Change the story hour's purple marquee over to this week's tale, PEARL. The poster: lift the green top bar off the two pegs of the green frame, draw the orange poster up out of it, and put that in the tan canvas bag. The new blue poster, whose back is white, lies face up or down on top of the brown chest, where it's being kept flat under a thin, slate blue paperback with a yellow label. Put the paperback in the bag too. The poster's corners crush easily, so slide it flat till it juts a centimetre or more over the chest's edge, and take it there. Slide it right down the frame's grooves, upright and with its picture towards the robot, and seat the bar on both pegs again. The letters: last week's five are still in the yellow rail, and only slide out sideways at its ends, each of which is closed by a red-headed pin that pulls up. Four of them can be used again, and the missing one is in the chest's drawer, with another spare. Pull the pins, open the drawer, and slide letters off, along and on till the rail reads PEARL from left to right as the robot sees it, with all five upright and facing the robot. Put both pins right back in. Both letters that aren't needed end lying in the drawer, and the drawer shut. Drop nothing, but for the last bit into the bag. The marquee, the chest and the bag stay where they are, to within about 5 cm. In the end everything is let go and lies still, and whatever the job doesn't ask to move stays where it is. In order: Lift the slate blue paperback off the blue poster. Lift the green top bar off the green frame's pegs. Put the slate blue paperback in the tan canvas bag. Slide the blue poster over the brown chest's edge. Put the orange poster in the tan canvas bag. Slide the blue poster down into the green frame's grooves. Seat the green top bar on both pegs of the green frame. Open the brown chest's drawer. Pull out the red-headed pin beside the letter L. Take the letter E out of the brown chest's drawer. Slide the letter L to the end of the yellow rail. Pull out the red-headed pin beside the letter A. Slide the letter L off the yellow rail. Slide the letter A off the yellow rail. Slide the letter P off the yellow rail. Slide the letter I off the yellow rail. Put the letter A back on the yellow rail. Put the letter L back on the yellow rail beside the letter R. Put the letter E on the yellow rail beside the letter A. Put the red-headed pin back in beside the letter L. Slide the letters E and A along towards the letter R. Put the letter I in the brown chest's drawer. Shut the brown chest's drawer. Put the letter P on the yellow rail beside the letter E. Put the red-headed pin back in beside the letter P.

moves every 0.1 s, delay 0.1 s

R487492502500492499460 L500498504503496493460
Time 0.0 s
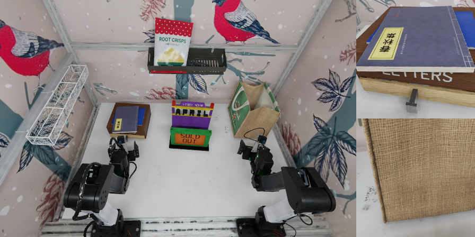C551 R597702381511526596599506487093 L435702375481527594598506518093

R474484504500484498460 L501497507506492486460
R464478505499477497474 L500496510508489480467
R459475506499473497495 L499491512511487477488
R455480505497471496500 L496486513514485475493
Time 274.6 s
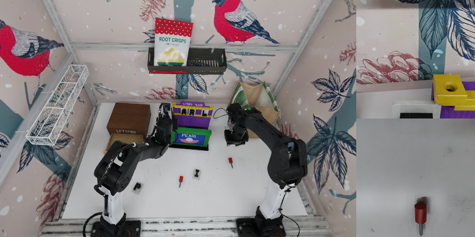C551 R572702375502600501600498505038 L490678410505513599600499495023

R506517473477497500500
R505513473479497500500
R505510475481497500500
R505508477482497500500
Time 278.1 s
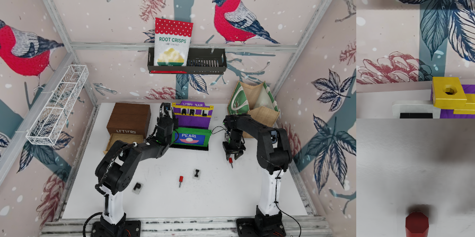C551 R574722365504595468600499510038 L491678411504513599600498497023

R501512501 L509500501
R501511501 L510500501
R501509501 L512500500
R501506500 L513500499
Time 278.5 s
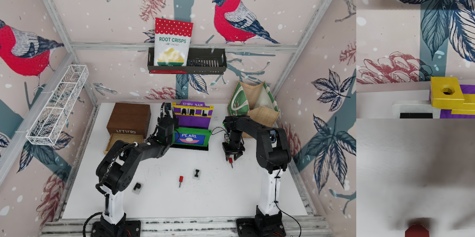C551 R574724366504595468600499510038 L491678411503513599600498498023

R501504500 L512500499
R501504500 L509500499
R501503500 L506500500
R501502500 L504500500
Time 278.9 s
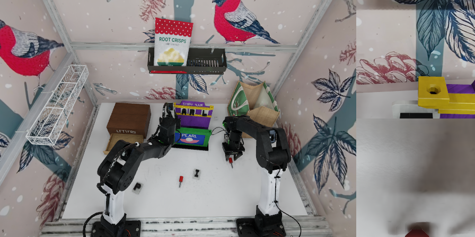C551 R574725366504595468600500510038 L493678411503513599600498497023

R500501501 L504500500
R500501501 L504500500
L504500500
L504500500
L504500500
L504500500
L504500500
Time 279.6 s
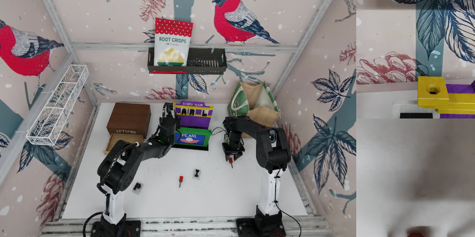C551 R574725366503595468600500509038 L494678411504513599600498497023

L503500500
L503501500
L502500500
hold
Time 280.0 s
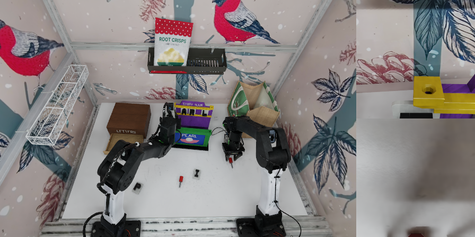C551 R574725366503595468600500509038 L494678411505513599600498495023

hold
R500499500500500500462 L504500499500500500509
R500499500500500500462 L507500499
R500499500500500500482 L509500498500501500500
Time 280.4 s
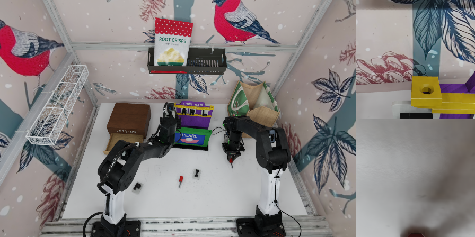C551 R574725366503595468600500509017 L495678411505513599600498495023

R500499500500500500484 L507500498
R500500500500500500484 L505501498
R500500500500500500484 L503501498500499500500
hold
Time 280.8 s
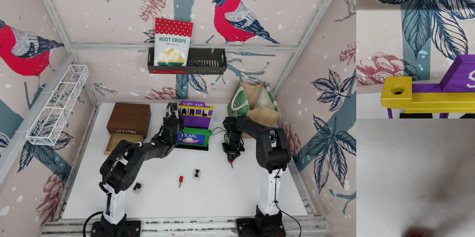C551 R574725366503595468600500509016 L500678411509513599600498491023

L496501499
R500485501501500500490 L494501499500497501500
R499470503503500501490 L494501499500497501500
R498456504504500501490 L494501499
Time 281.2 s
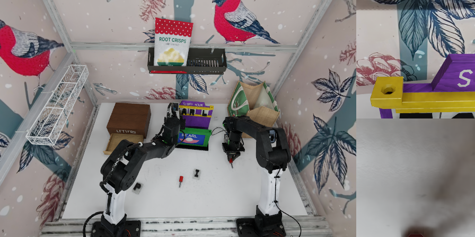C551 R574725366503595468600499509016 L501678411510513599600498490024

R498446502509497504490 L494501499500497501514
R498440498513495506490 L495501499500498500508
R497443496517492509490 L496501499
R496450496519491510490 L496501499
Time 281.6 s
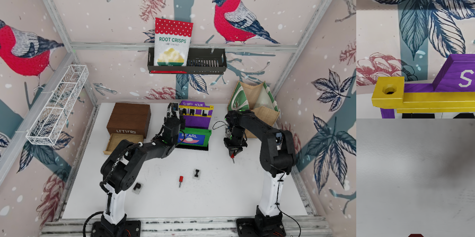C551 R574712368501597477599502512016 L500678411509513599600498491033

R495460496520490511490 L498506498
R494465502522490512490 L499511497499500501500
R492464506524489512490 L504508497
R491462509526489513490 L510504499
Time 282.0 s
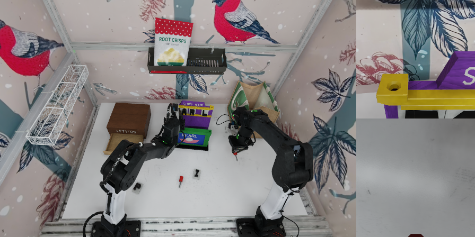C551 R574700365493599493597509522016 L500678410508513599600498492032

R490461510527489513490 L514503499
R490460510527489514490 L515502500
R489460511527488514490 L514501502
R488459512527488514490 L513500502
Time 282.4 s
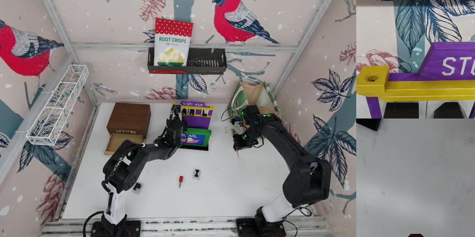C551 R573690365481597513593514533016 L504679409509513599600499491032

R487458513528488513490 L513501502
R486457514528488514490 L513501501
R485456516529488514490 L513502501
R484454517529488514490 L513502501
